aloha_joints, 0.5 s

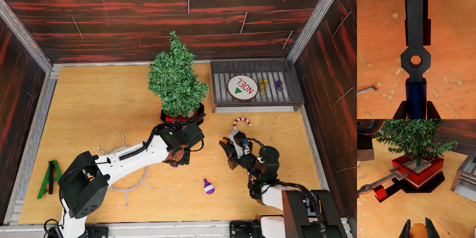R joints 4 81 7 54 -38 -12, 301 -204 109, 75 61 -26, 63 -77 -1, 16. L joints -54 118 91 -55 -8 -47, 262 -29 68, 18 -3 -98, -13 -99 0, 20. Camera -20 -46 924, 46 0 -89, -2 -100 -2
[-0.944, 2.056, 1.589, -0.957, -0.132, -0.816, 0.22, 0.065, 1.415, 0.129, 0.945, -0.671, -0.208, 0.18]

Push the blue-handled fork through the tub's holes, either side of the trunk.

[-0.921, 2.095, 1.632, -0.903, -0.188, -0.792, 0.00, 0.065, 1.415, 0.129, 0.945, -0.671, -0.208, 0.00]
